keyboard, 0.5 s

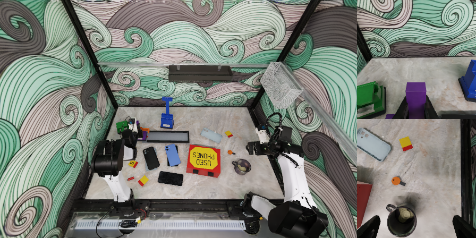R 428 704 384, -2 85 52, 100 -1 6, 93. L -267 771 583, 0 17 98, 100 1 0, 20. Camera 894, 1 77 64, 100 -1 0

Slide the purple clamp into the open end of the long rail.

L> d7 x20
